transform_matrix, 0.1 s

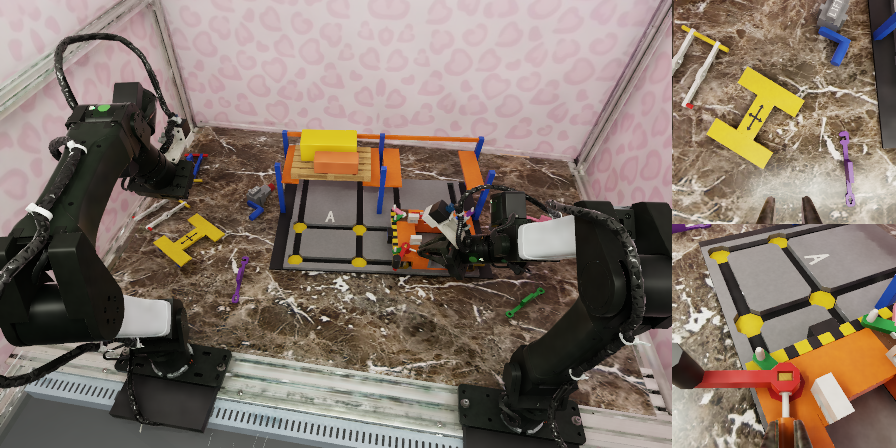R 280 -135 79, 26 81 -53, 95 -30 0, 9. L 240 342 208, 42 0 -91, -1 -100 0, 15. Camera -278 -32 746, 67 10 -74, 15 -99 0
right matrix: 0.158 0.952 0.260 0.280 0.504 -0.305 0.808 -0.135 0.849 0.004 -0.529 0.079; gripper: 0.009
left matrix: 0.906 -0.007 0.423 0.240 -0.006 -1.000 -0.005 0.342 0.423 0.002 -0.906 0.208; gripper: 0.015

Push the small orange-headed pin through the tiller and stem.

right matrix: 0.157 0.952 0.264 0.283 0.504 -0.307 0.808 -0.131 0.850 0.006 -0.528 0.079; gripper: 0.000
left matrix: 0.906 -0.007 0.423 0.240 -0.006 -1.000 -0.004 0.342 0.423 0.002 -0.906 0.208; gripper: 0.016
